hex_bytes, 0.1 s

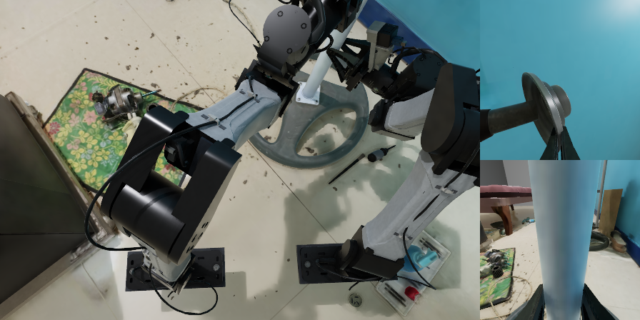R 221 544 417, -75 -2 66, 66 1 75, 35. L 187 305 387, 63 -41 66, -29 -91 -29, 5. Camera 846, 1 96 27, 100 -1 0

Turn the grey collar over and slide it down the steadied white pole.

800800800800800800AF98007B47DA800800800FF7
